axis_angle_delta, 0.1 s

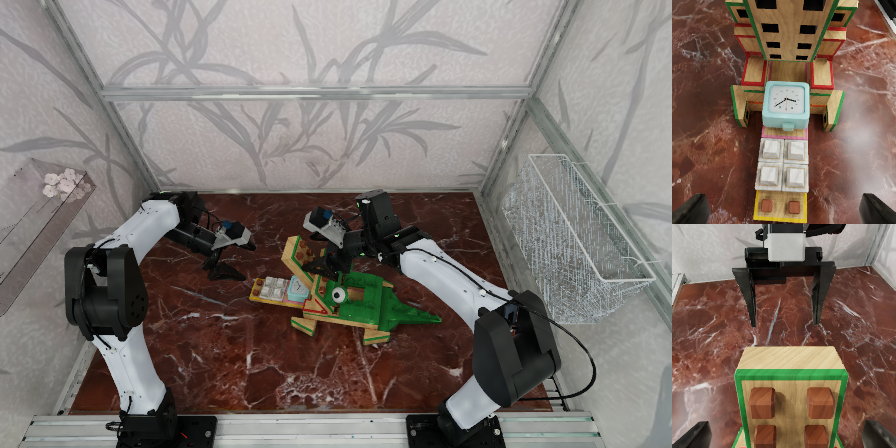R 316 -1 248, 15 88 -44, 99 -17 0, 83. L 344 164 168, -11 -79 -60, -99 12 2, 86. Camera -130 -57 876, 64 0 -77, 0 -100 -1

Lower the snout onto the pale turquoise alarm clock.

right position: 0.1 0.0 0.3; rotation: 0.31 -0.92 -0.25 0.6; gripper: 8.3
left position: 0.6 2.1 -4.2; rotation: -0.23 -0.68 -0.70 2.7; gripper: 8.6
